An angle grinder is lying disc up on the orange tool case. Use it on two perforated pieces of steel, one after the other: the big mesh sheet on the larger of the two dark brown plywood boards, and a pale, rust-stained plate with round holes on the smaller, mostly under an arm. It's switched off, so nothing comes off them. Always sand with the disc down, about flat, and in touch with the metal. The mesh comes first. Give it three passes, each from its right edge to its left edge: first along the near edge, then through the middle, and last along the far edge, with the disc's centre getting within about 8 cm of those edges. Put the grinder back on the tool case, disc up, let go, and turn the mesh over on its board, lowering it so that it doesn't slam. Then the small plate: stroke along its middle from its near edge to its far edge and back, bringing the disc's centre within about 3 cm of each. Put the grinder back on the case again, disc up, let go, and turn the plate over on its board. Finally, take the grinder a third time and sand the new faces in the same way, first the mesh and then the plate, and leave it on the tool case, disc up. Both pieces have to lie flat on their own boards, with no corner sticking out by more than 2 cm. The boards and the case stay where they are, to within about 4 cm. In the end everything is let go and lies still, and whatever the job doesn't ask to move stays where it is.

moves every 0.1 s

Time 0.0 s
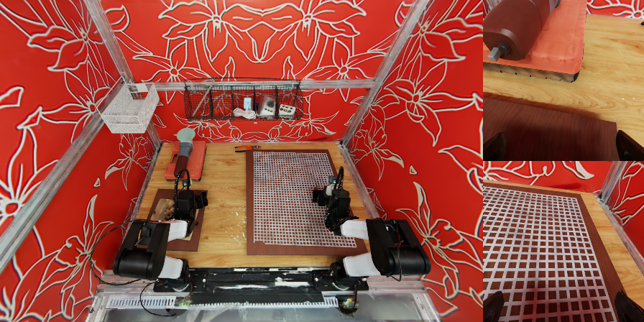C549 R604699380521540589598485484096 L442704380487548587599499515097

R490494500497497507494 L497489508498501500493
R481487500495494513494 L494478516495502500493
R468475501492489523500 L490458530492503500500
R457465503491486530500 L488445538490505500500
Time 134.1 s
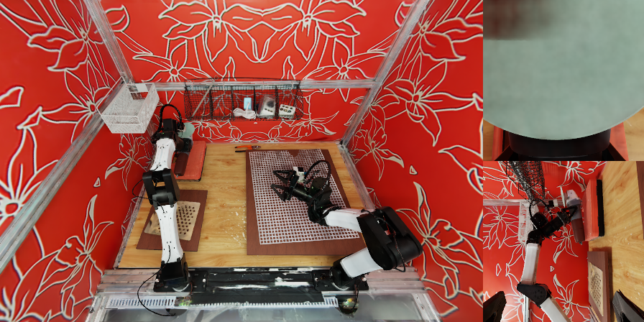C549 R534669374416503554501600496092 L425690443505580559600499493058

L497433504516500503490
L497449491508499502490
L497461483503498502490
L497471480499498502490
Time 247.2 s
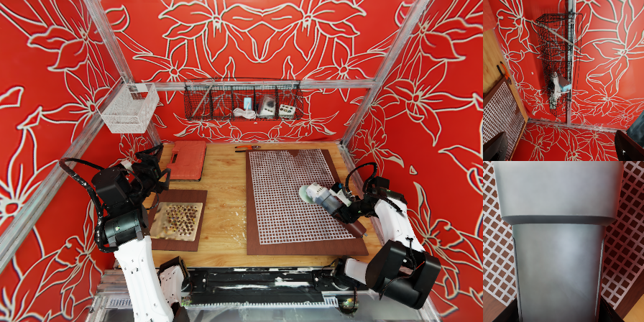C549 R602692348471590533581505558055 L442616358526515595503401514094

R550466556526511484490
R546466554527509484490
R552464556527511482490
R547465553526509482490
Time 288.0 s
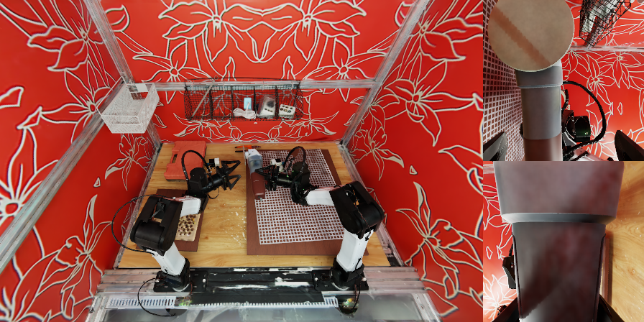C549 R517675383404506528504600491054 L501668387585502552501400502094

R500467497517499508490
R500467497517499508490
R500467497518499508490
R500467497518499507490
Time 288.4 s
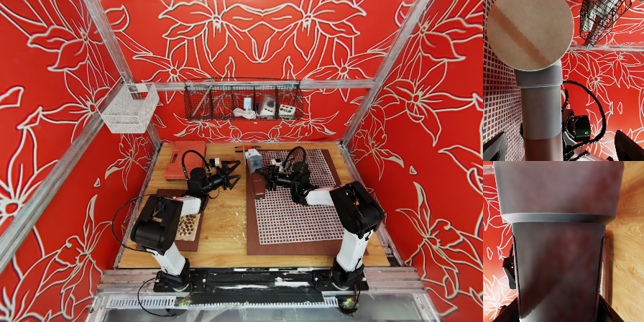C549 R517675383404506528504599490054 L501668387585502552501400502094

R500467497518499507490 L510511501498501498500
R500467497518499507490 L519522501497501496500
R500467498518499507490 L531524508496501495500
R500467498518500507490 L535517514497499495500
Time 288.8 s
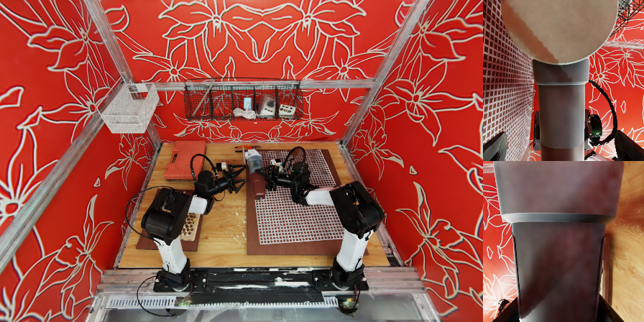C549 R517675383404506527504599490054 L509677386588503547499400508094

R500468498518500507490 L533500521501497496500
R500468499518500507490 L529491524503496497500
R500468499518500507490 L522492522502495498500
R500468499518500507490 L517498520500495499500
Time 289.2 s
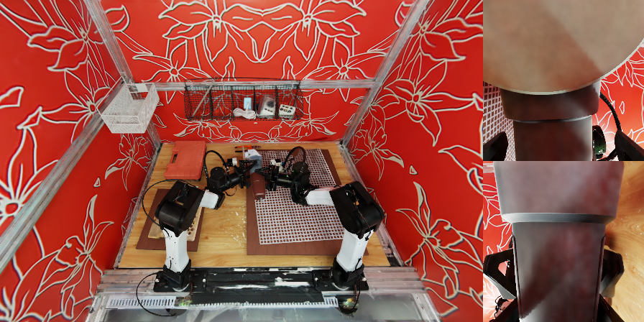C549 R517675383404506527504599490054 L520674392588498547495400503094

R500468499518500507490 L508505513498496501500
R500468499518500507490 L502507509497496501500
R500468499518500507490 L497508506496496502500
R500468499518500507490 L497508505497497502500
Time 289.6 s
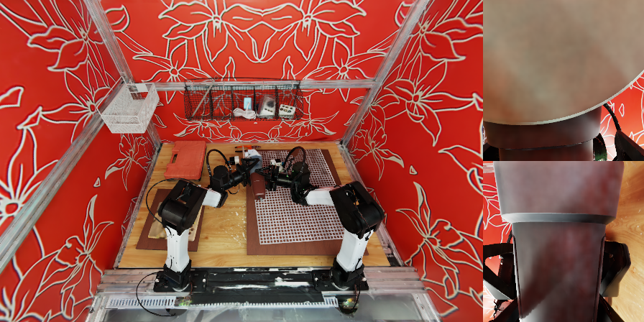C549 R517675383404506527504599490054 L522673394588497548495400503094

R500468499518500507490 L498508504497497502500
R500468499518500507490 L498507504497498501500
R500468499518500507490 L498506503498498501500
R500468499518500507490 L498505502
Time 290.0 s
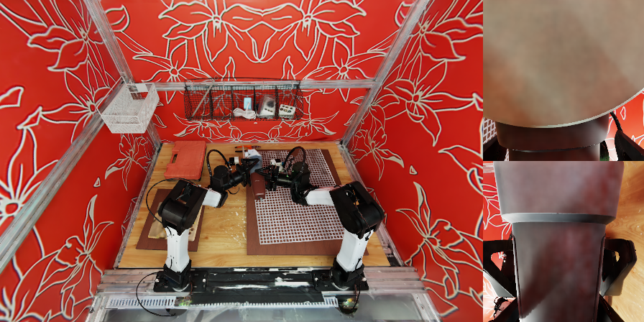C549 R517674383404506527504599490054 L522675395587499550496400505094

R500469499518500507490 L499504501
R501469498518500507490 L499503501
R501470498517500507490 L499502500
R501470498517500507490
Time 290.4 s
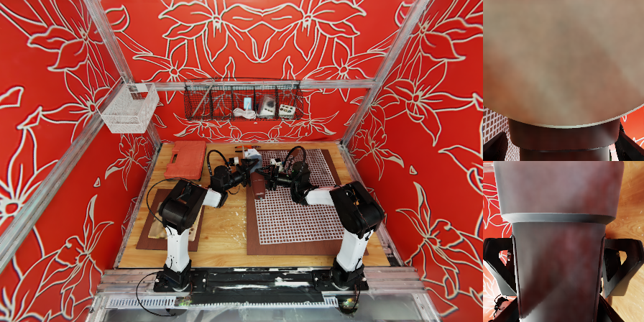C549 R517674383404506527504600491054 L522676395587499550496400506094

R501470498517500507490
R501470498517500507490
R501470498517500507490 L498499500500500500460
R501470498517500507490 L497498500500500499460
R501470498517500507490 L497498499500500500460
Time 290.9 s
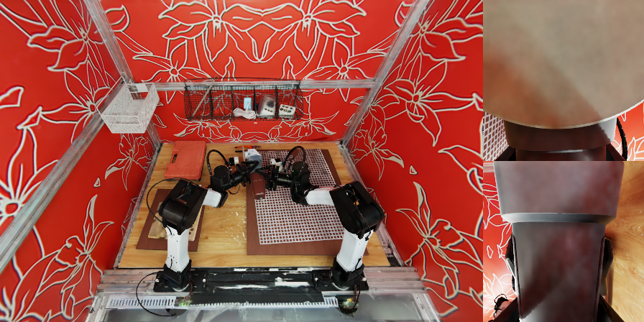C549 R517674383404506527504600491054 L522675395586499550496400505057

R501470498517500507490 L498500498500501500460
R502478498513499506490 L498495498502501499460
R503485498510498505490 L498491498503501498460
R504490497507498504490 L498489498505500497490
R504490497507498504490 L498489498505500497490
R505494497505497503490 L498486498506500497490
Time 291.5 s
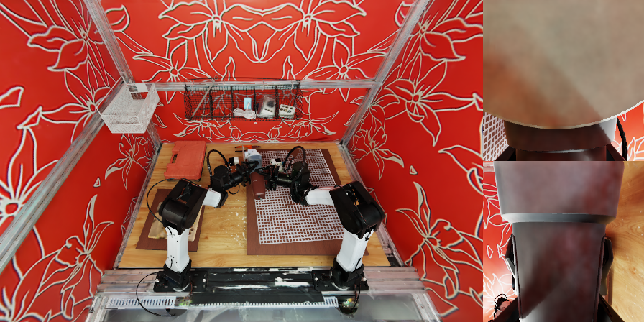C549 R517674383404506527504600491054 L522675395587499550496400505058

R505497497503497502490 L498484497507500497490
R505500497502497502490 L497483497507501496490
R505503497500497501490 L497481497508500496490
R505506498499497501490 L497480498509500496490
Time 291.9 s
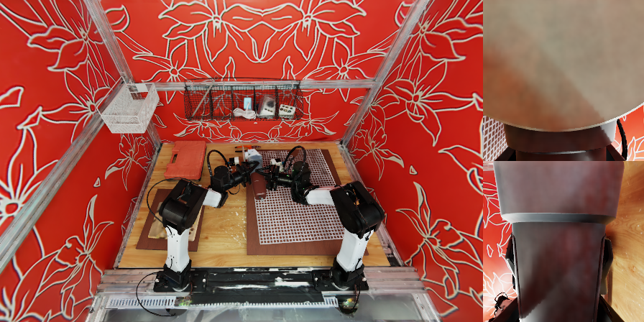C549 R517674383404506526504599491054 L522675395587499550496400505058

R505508498498497500490 L496478498510500495490
R505509498498497500490 L496477498510500495490
R505509498498498501490 L496477498510500495490
R505508498498498501490 L496476498510500496490
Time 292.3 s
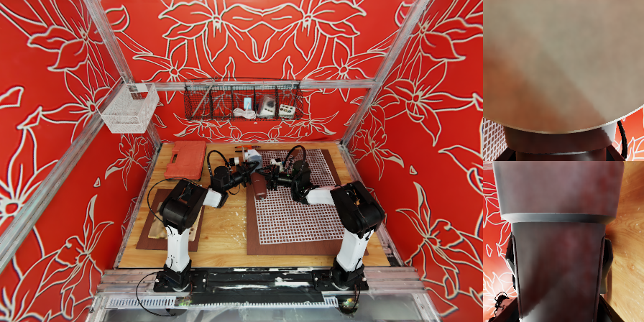C549 R518674383403507525505599490054 L522676395587499550495400506058

R505508498 L496476498511500496490
R505508498 L496476498511500496490
R505508498 L496476498511500496490
R504507498 L496476498510500496490
R504507498 L496476498510500496490
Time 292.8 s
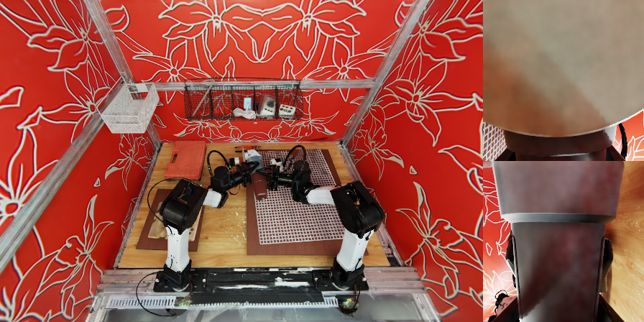C549 R518675383403507523505599490054 L522676395587498549495400505058

R503507499 L496477499510499496490
R503506499 L496477499510499496490
R503506500 L496477500510499496490
R503506500 L496476500510499496490
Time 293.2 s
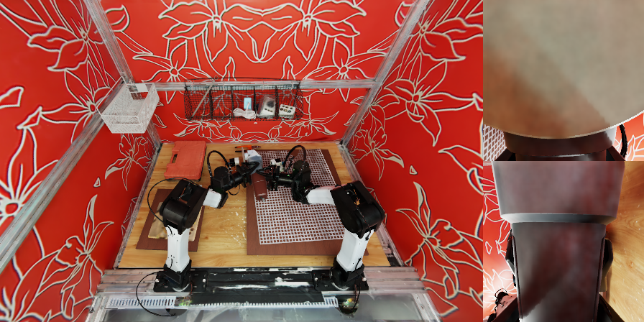C549 R518675382403507522505599490054 L522676394587498549495400505058

R503506500 L496476500509499496490
R503506500 L496476500509499496490
R503506501 L496476500509499496490
R503506501 L496476500509499496490
R503505501 L496476501509499496490
R503505501 L496476501509499496490
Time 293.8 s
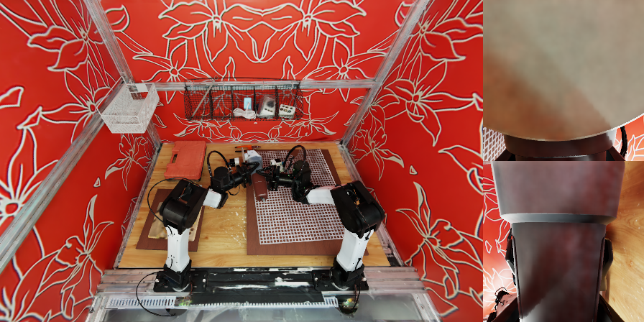C549 R518675382403507522505599490054 L522676394587499549495400505058

R503505501 L496476501509499496490
R503504501 L496476501509499496490
R505509499496499500540 L494461502515497492490
R507514497493497499540 L492445503520495489490
R508519497491496498533 L490435504523494487490
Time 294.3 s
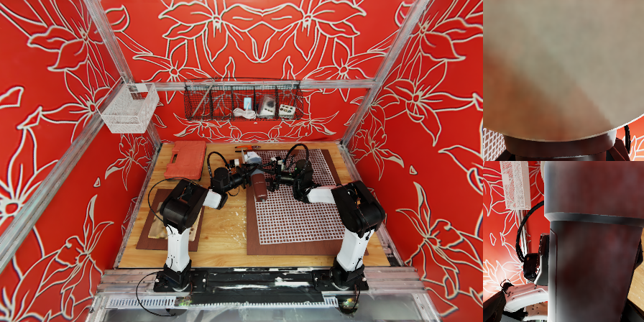C549 R519671381402503518502600495093 L522678394587500549496400507058

R518528495487499496500 L491427504526494487490
R516529497486501496500 L491428504525494487490
R525530494485502496500 L491428504525494487490
R531529490486503496500 L492430502525495488490
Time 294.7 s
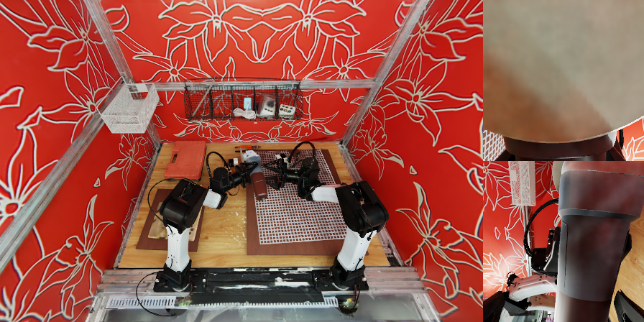C549 R526668382401501516501600501095 L521677395586498551495400505058

R538530486485503496500 L494430500524496488490
R529538485482501496500 L497429498525498488490
R512553488475500495500 L501425495526499487490
R499562491471499495500 L502419494528500486490
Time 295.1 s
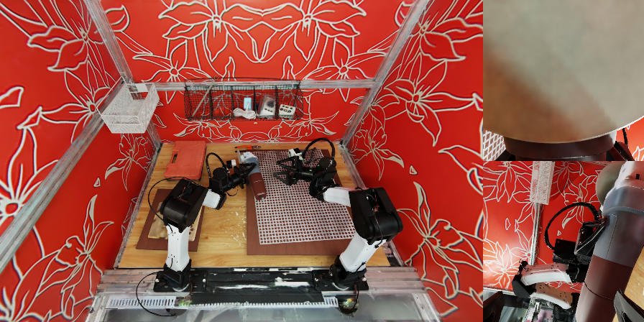C549 R537660380401496517499599514095 L519681397584502554497400509058

R494563493469500495500 L502416493529500486490
R494563495469502495500 L501416494529500486490
R495563497468502495500 L500417494529500486490
R494563498468503495500 L500418493528501486490
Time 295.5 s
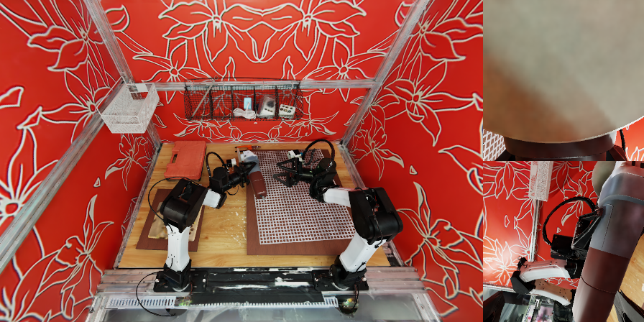C549 R537662378401497516499599513095 L519678398584500555496400506058

R495558500469503495500 L499423492527501487490
R510546499474503496500 L488436494524501496490
R524530495482502497500 L477453497520501505490
R522517495488501498500 L467473502515502515490
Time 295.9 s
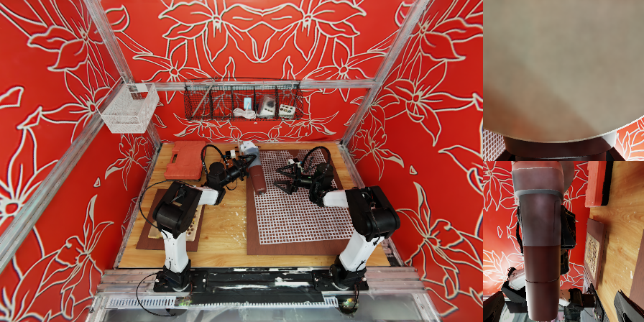C549 R540672378402502519502600498095 L517663396585491551495400491058

R516510496490500498500 L459492509509501522490
R504505494491498499500 L455509515504500526490
R501505493491497499500 L457522514500500529490
R500505494491497499500 L460529510497502529490
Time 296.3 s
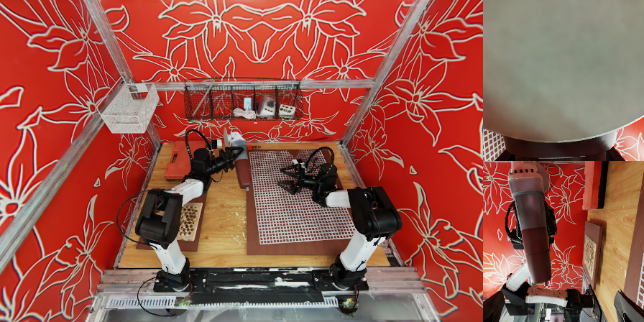C549 R542673378402502520502600498095 L501658402583507555518403485058

R500505494491498499500 L463531505495505529490
R500504495492498499500 L463529502495506528490
R500505497492499500500 L462525500496508527490
R500507498493499500500 L461521499496508525490
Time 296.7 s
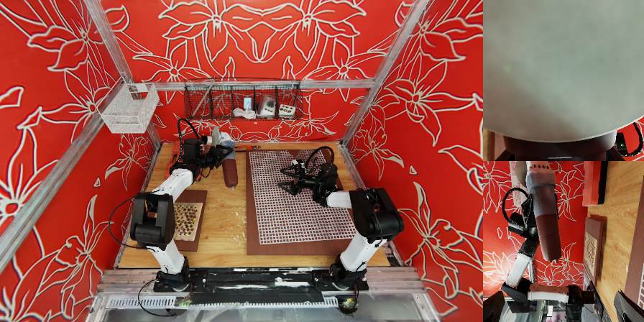C549 R542672377402503518502600496095 L487663406576533556546411491058

R500507500494500500500 L461519500496508524490
R500506500495500500500 L476519498496508516490
R500505500496500500500 L477525500495508515490
R500504500497500500500 L475535503492507515490
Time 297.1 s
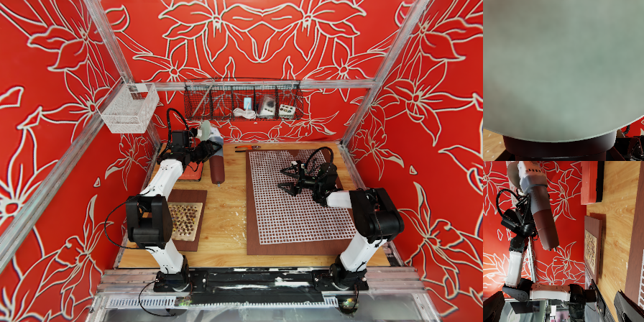C549 R542673377402504518502600492095 L475660408566545560563423489058

R500503500 L481538502490508512490
R500502501 L478540507490507512490
R500502501 L471544511489505514490
L475543510488505511490
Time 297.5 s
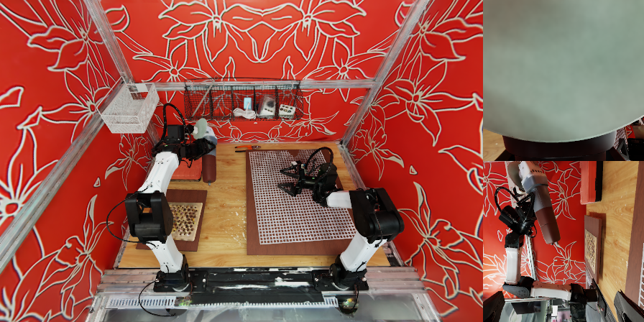C549 R542673377402504518502600491095 L465662412555558559577437490058

L473544513489504512490
L471544513489504513490
L477543512489505511490
L473542516490504512490
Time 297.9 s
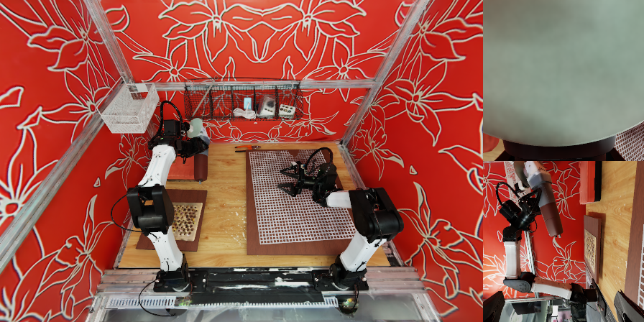C549 R542674377402504518502599490095 L456666415543570557587452493057

L468540521492502513490
L467537523494502513490
L462534528496500514490
L457532532498499515490
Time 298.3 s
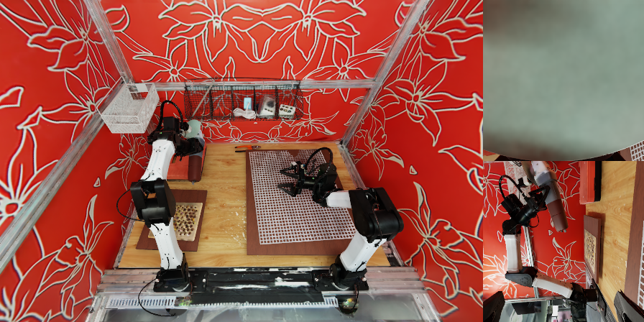C549 R542674377402504518502599490095 L448671419531579552594467494057

L457528534499498514490
L453525537501497515490
L449520539503497516490
L451515537504497516490
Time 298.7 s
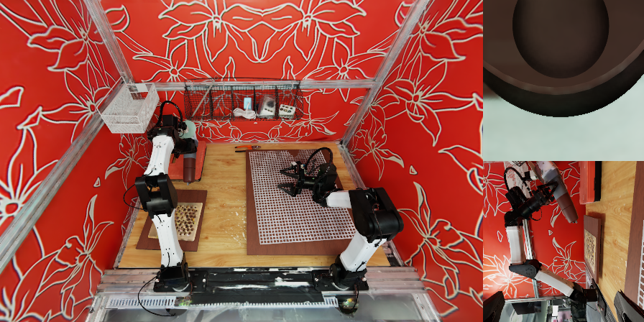C549 R542674377402504518502599490095 L437677423517586548599484495057

L452516542506497516490
R500500500 L500500500500500500490
L500500500500500500490
L513502493500501496490
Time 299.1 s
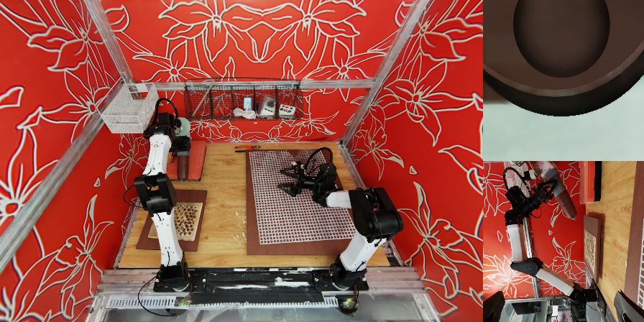C549 R542674377402504518502599490095 L430675427507585553600492499058

L516506489497502495490
L515509490496503495490
L514509492496503495490
L513510493496504496490
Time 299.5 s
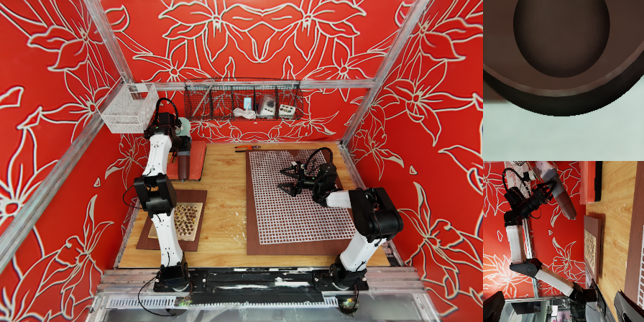C549 R542674377402504518502600491095 L431674426507585553600492500057

L513510493496504496490
L502516495497504499490
L490522497498504502490
L486526504498504503490
L482527512498503504490
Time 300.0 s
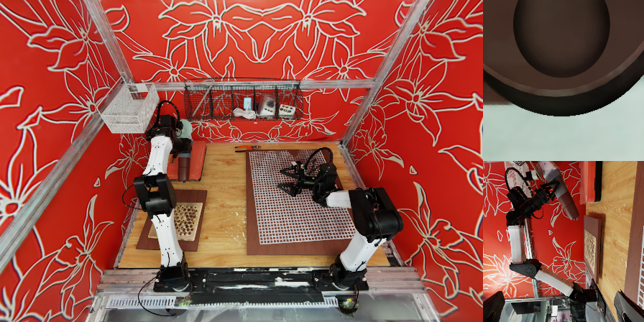C549 R542674377402504518502600491095 L431677426508585552600493497057

L484525521499502504490
L483530528498501504490
L485539530497501503490
L488545528496501503490
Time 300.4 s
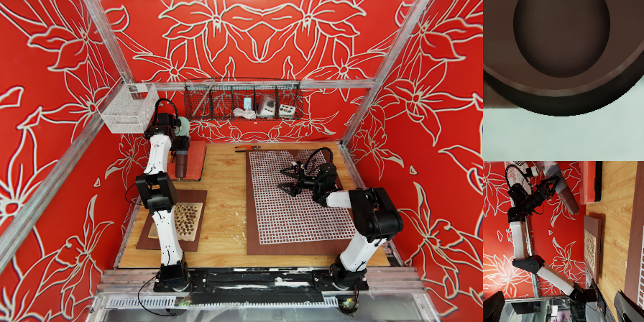C549 R542674377402504518502600491095 L427677431505584555600497497058

L495556513490501501490
L497564501485501500490
L498562497485501500490
L497558496487500500490
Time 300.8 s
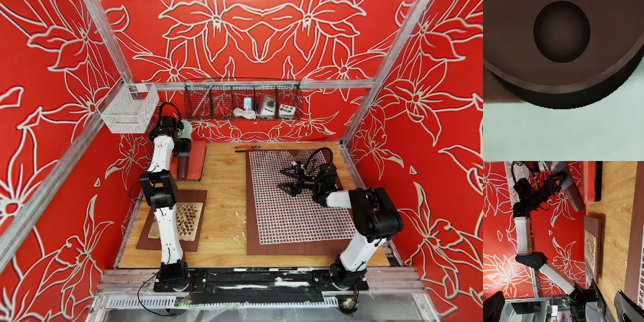C549 R542674377402504518502600491095 L427685434505585552600497496058

L495554495488500500490
L495558495487500500490
L495563495486500500490
L495568495486500500490
L495573495485500500490
L495572495485500500490
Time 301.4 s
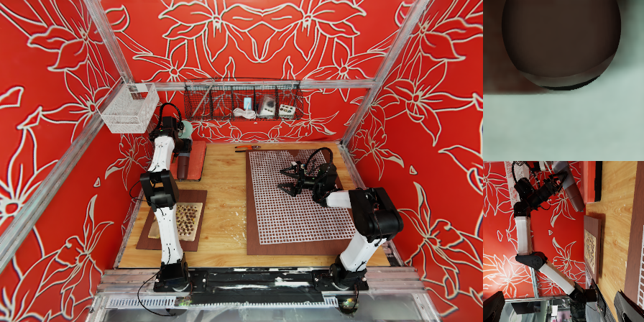C549 R542674377402504518502600491095 L427686435504585552600498495058

L495570493485500500490
L495572492484500500490
L495570491484500499490
L495570490483500499490
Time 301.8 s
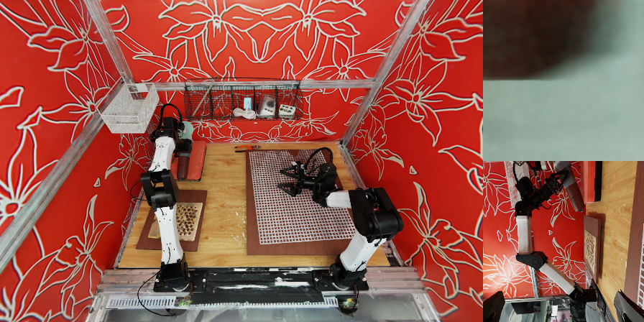C549 R542674377402504518502600491095 L427687436504585553600498495057

L495570490483500499490
L497571491484500499490
L498571493485500499490
L498570492485500499490
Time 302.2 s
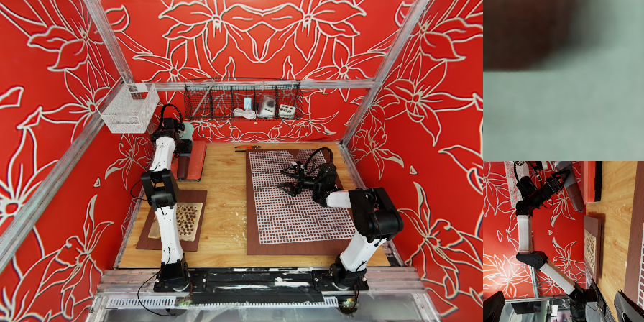C549 R542674377402504518502600491095 L427688436504585553600498495058

L499566494487501498490
L501562496488501498490
L500560495488501498490
L500559494488501498490
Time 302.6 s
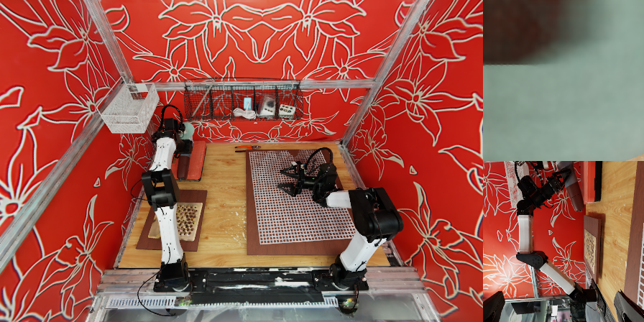C549 R542674377402504518502600491095 L427689437504585553600498495057

L500559494488501498490
L500559494488501498490
L500558493487501498490
L500557492487501498490
